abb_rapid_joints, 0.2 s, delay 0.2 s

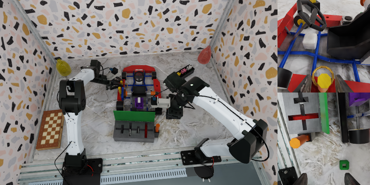R joints 34 75 72 -77 -10 -43, 181 -143 179, 5 25 -97, 98 -20 0, 55. L joints -7 137 103 -44 64 74, 455 89 72, -3 -90 -43, -100 1 4, 35. Camera -157 17 910, 54 -3 -84, -8 -100 -2
T_ROB_R: MoveAbsJ [34.0,74.8,72.3,-77.2,-10.4,-43.3], vmax, fine, tool0;
T_ROB_R: g_MoveTo 54.5;
T_ROB_L: MoveAbsJ [-7.4,136.7,102.8,-44.0,63.6,73.6], vmax, fine, tool0;
T_ROB_L: g_MoveTo 35.3;

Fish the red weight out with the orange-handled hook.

T_ROB_R: MoveAbsJ [20.7,73.9,61.3,-68.3,-14.5,-58.3], vmax, fine, tool0;
T_ROB_R: g_MoveTo 54.9;
T_ROB_L: MoveAbsJ [-7.3,136.2,102.9,-44.3,64.1,73.8], vmax, fine, tool0;
T_ROB_L: g_MoveTo 35.5;
